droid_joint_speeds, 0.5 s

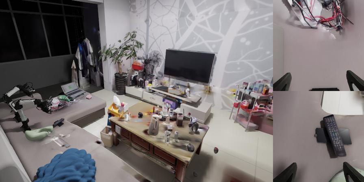R joints -35 85 80 -64 -17 -41, 301 -351 212, 45 4 -89, 15 -99 3, 81. L joints 12 76 98 -83 6 10, 272 242 324, 49 0 -87, 1 -100 0, 94. Camera -313 -2601 1367, 71 59 -39, 64 -77 0

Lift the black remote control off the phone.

[-0.34, 0.39, -0.22, 0.56, -0.26, -0.62, 0.15, 0.00, 0.00, 0.00, 0.00, 0.00, 0.00, 0.00]
